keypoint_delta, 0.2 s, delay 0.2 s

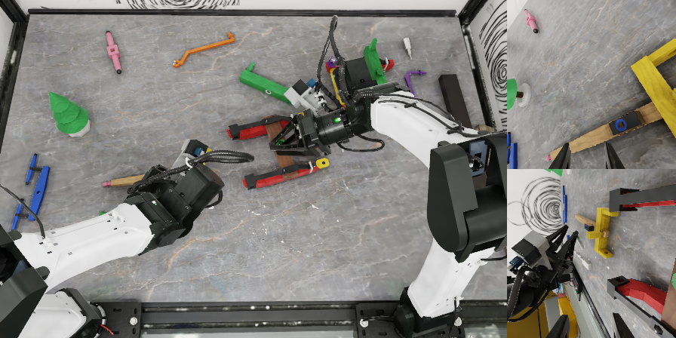R 61 735 329, -89 43 -17, 41 90 12, 35. L -170 787 292, -28 64 71, 77 60 -23, 27. Camera 853, 2 93 36, 100 -2 0

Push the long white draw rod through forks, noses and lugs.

R500500500498496499502504500 L427460479504560375525577433
